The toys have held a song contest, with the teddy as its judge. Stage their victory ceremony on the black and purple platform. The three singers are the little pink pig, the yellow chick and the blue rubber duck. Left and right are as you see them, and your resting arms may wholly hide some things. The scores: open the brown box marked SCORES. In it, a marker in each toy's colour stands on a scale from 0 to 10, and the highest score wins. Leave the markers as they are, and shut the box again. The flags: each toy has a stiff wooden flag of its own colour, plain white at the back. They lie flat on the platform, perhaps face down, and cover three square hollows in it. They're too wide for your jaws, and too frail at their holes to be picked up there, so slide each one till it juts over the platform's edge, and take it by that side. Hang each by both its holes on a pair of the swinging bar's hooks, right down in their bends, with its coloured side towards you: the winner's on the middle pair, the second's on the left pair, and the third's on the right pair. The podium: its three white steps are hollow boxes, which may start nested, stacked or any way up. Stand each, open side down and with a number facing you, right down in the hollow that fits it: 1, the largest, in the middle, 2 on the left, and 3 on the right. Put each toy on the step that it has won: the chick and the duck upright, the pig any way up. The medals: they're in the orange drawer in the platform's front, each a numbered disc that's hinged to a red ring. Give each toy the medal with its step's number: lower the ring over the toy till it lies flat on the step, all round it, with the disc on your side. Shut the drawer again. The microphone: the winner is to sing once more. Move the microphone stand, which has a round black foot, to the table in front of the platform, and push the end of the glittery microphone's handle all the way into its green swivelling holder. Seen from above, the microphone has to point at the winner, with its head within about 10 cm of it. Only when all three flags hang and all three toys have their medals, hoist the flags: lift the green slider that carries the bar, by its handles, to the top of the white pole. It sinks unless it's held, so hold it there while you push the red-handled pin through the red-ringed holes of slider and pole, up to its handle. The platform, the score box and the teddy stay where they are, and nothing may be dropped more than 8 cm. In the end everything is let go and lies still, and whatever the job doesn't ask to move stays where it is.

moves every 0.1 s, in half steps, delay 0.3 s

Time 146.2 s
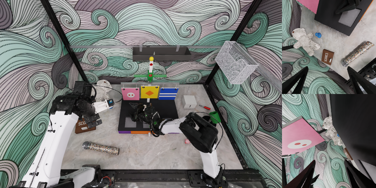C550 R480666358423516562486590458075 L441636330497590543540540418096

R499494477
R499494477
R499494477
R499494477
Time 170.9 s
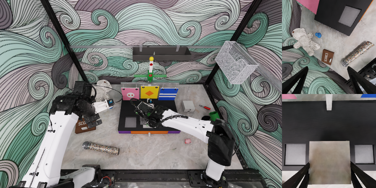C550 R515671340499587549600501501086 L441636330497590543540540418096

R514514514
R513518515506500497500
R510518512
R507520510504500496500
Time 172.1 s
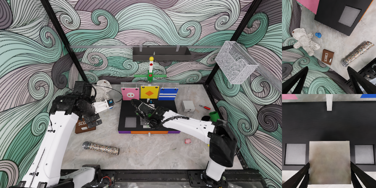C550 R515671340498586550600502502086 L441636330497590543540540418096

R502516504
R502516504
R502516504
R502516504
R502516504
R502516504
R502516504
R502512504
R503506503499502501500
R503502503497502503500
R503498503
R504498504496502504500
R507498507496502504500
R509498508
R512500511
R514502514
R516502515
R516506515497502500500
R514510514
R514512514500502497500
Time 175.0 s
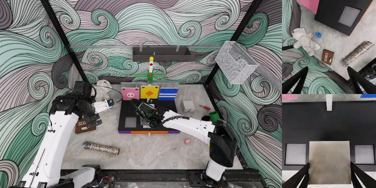C550 R515671340497586550600502501086 L441636330497590543540540418096

R503516503
R503516503
R503516503
R503516503
R503516503
R503516503
R503516503
R503516503
R503516503
R503516503500500497514
R503516503500500497512
R504514501500500497509
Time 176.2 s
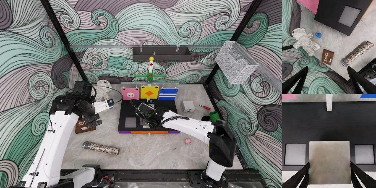C550 R515671340498586551600501501086 L441636330497590543540540418096

R508500500
R507492498
R510492498
R510492498
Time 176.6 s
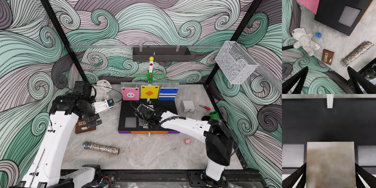C550 R514674341499586551600501501097 L441636330497590543540540418096

R510494498
R511494497
R511494497
R511494497
R511492497
R511492497
R511492497
R511492497
R511492497
R511492497
R510492498
R508492497
R506490497
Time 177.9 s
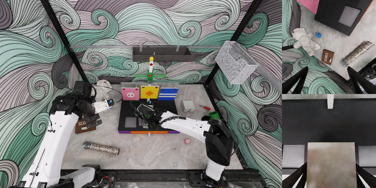C550 R514674341498586551600501501097 L441636330497590543540540418096

R503490497
R503490497
R503490497
R503490497
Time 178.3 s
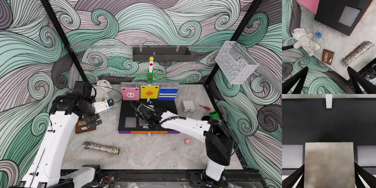C550 R515675341500586550600500501097 L441636330497590543540540418097

R503490497
R501490499
R501488499
R501488499
R501464493 L480488492506484494500
R501440487 L459478483512468487500
R504418487 L447468477517458483500
R503400489503500506500 L451466476516456480500
R548408499506500506500 L473480485511470483500
R589424508507500504500 L486490492505480486500
R630442511507500501500 L500494497503490489500
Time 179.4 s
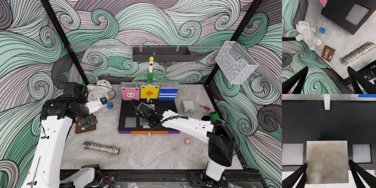C550 R516671340501587550600498501097 L435633328493588546552543426096

R642456511508498500500 L504496498503494491500
R626474510510492501500 L506496497503498494500
R609486513513488504500 L504496498
R593502527513488504500 L504496498
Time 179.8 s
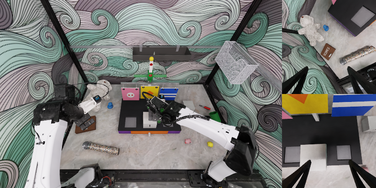C550 R533658341502584554600500496097 L430631326492587549564542436096

R580510540514486505500 L504496498
R568522559516486507500 L504496498
R563530573517484508500 L504496498
R560534590519484509500 L504496498
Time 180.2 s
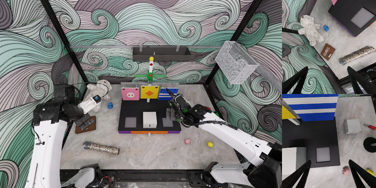C550 R557657342505582557600498494097 L430631326492587549565542437096

R556534603521482509500 L504496498
R562540609526480508500 L504496498
R569546604526480505500
R574538593530480504500
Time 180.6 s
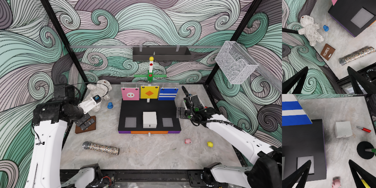C550 R574665350506581559600498492097 L430631326493587550565542437096

R573528589533478501500
R536514578530478501500
R503506572526480502500
R479492557521480504500
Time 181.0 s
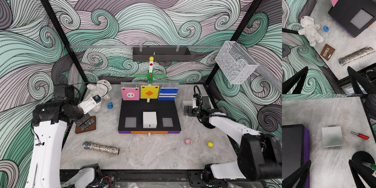C550 R590675360507579561600498491097 L431631326493586550565542437097

R476486543517484505500
R477480533516488504500
R478482529513490504500
R478484526511490505500
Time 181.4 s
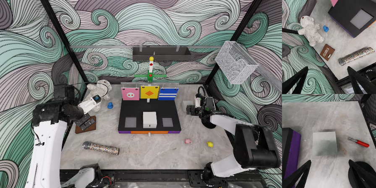C550 R597681367505574567600498495097 L431631326493586550566541437097

R481486523510490504500
R481486523510490504500
R481486523510492504500
R481486523509492505500
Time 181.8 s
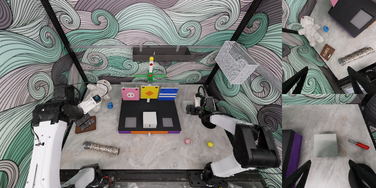C550 R597680368505573568600498496097 L431631326493586550566541437097

R481486523509492505500
R481486523509492505500
R481486523509492505500
R481486523509492505500
R482486522510492504500
R486484520509494503500
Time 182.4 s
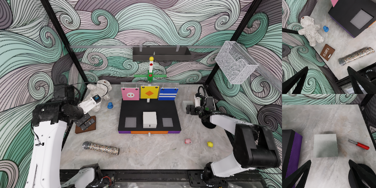C550 R597680368504573568600498496097 L431631326493586550566542437097

R489486514507496501500
R492490512504496501500
R492492509
R495492509
